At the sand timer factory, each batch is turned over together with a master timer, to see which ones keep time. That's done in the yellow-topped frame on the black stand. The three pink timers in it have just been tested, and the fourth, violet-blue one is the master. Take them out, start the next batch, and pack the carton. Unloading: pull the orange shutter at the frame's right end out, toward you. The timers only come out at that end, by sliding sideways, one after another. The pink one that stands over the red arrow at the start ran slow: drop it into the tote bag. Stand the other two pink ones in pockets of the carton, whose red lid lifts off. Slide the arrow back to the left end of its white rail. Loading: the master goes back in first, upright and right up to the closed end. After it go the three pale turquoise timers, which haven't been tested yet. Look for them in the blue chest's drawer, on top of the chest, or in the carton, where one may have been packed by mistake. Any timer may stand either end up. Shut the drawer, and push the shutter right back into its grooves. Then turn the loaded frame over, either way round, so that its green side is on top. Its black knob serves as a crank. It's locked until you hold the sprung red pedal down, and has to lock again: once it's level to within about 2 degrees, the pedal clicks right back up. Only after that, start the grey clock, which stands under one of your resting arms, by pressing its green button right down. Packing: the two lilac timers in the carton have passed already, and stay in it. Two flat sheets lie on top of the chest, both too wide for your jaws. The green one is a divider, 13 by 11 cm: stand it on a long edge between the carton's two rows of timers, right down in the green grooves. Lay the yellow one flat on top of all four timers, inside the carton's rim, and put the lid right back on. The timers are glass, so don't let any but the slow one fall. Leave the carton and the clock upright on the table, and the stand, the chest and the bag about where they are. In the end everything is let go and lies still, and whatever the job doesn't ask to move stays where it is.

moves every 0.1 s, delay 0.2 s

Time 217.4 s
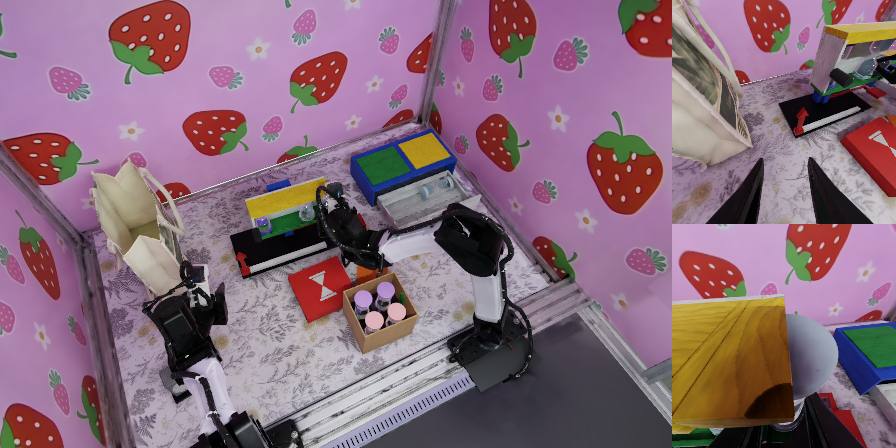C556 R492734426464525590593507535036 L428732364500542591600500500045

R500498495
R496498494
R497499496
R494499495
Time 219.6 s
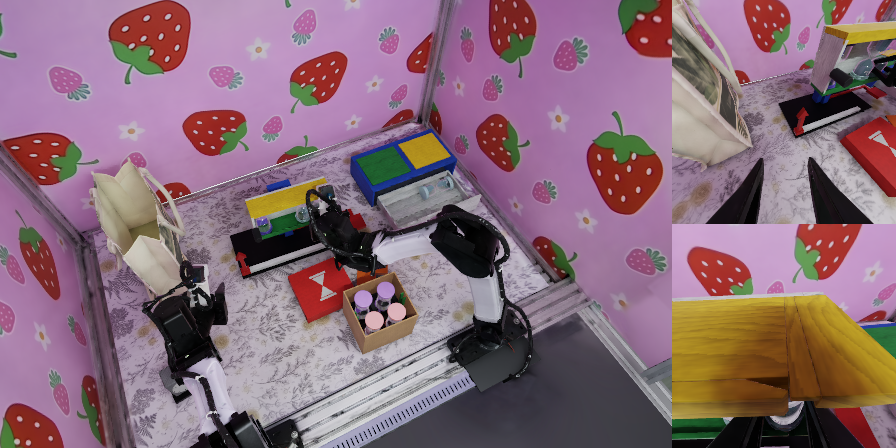C556 R487733423464526590593505536036 L428732364500542591600500500045

R498499498
R498499498
R498499498
R498499498
R498499498
R498499498
R498499498
R499499498
R499499499
R499499499
R499499499500499500514
R499499499500499500506
hold
R510499512501504500500
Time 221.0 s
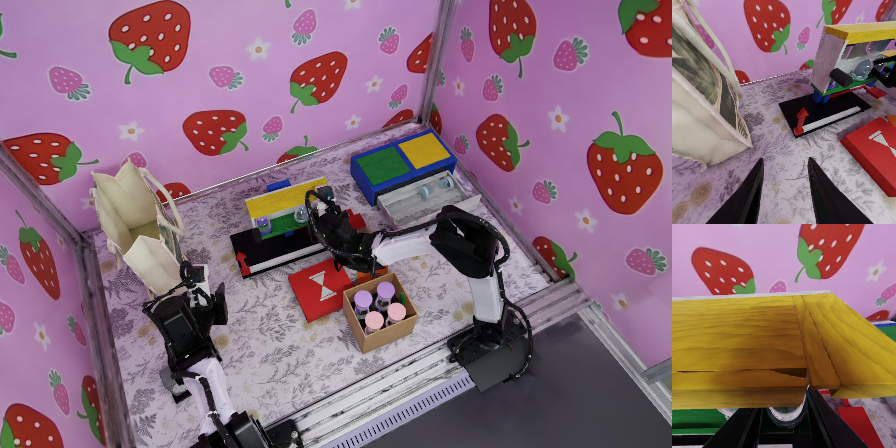C556 R485733420461526588592506538043 L428732364500542591600500500045

R512498514501506500500
R512498513501506500500
R510498511501505500500
R512497493500503498500
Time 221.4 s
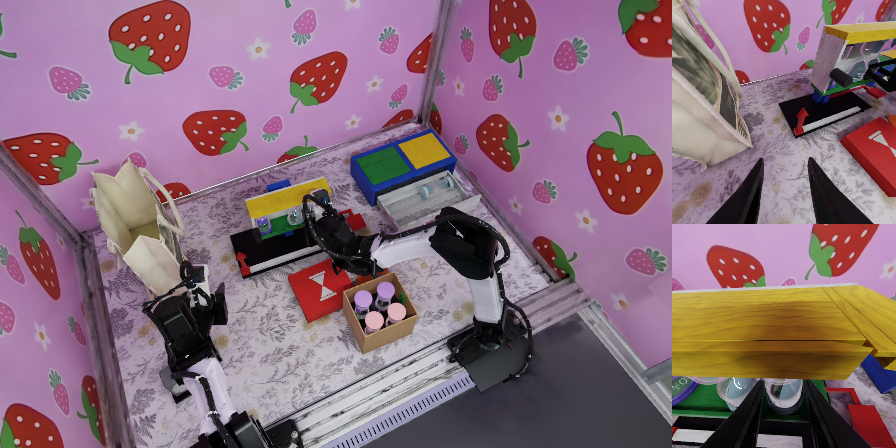C556 R484734419458527587591507541042 L428732364500542591600500500045

R515496476499501497500
R515496470499500497500
R520495475497491495492
R523497486495484492492
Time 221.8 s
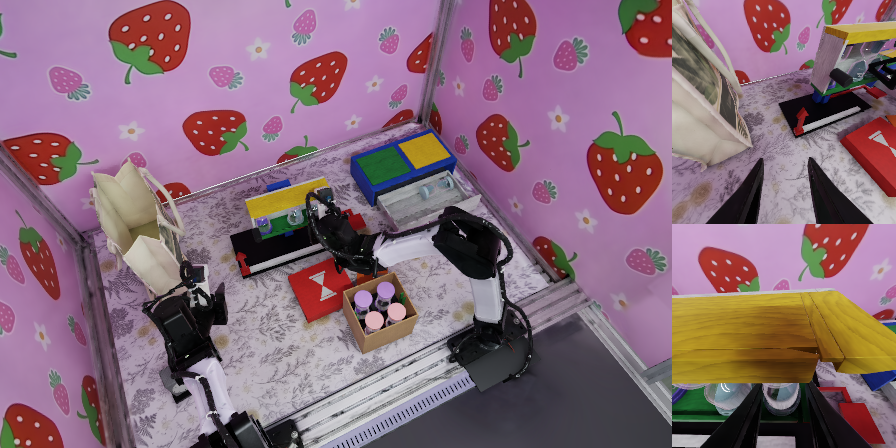C556 R487732418461527588592507539042 L428732364500542591600500500045

R525501503495484491484
R520501514496487493484
R512507514497489493484
R506514504497490492487
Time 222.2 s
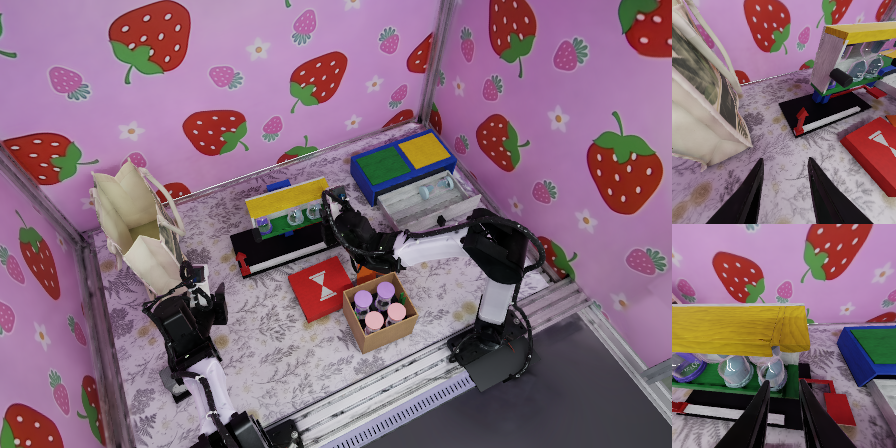C556 R494727417454529584588507546026 L428732364500542591600500500045

R500515501498492493489
R496514501498495495492
R496513503499497496500
R495514505499498496500
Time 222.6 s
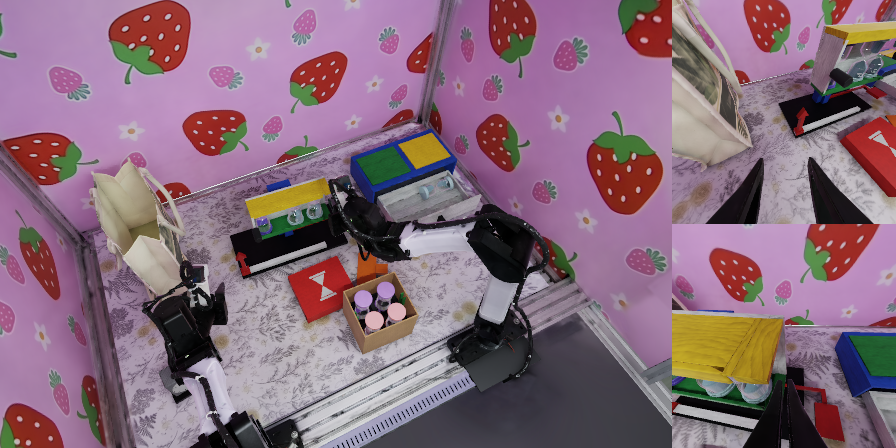C556 R496728422450531581586505551003 L428732364500542591600500500045

R493513506499498496500
R492510507500498497500
R493508507
R493508506500499498500
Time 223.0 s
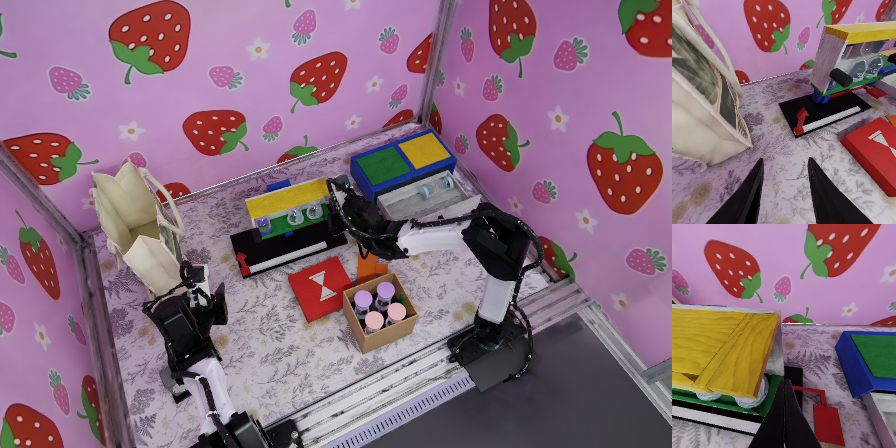C556 R495730424451533581586504551000 L428732364500542591600500500045

R494507503
R494506501
R496505500
R496505499
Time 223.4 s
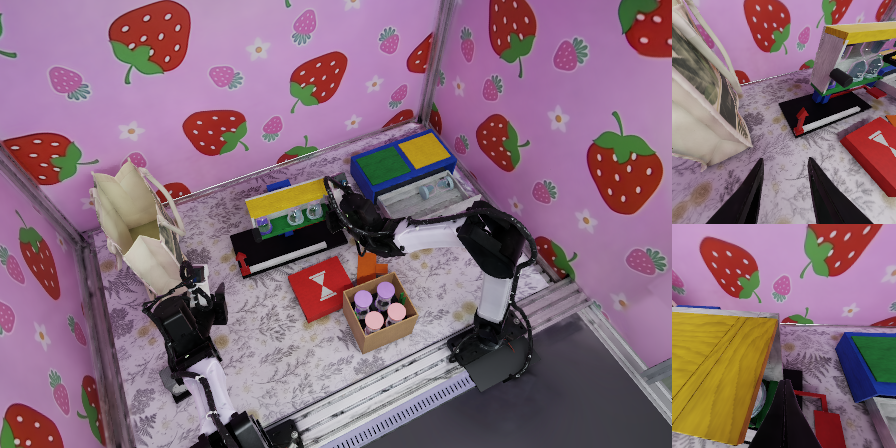C556 R495731426452533581586504550000 L428732364500542591600500500045

R496505499
R496505499
R497505499
R497502499
R498500499
R498500499
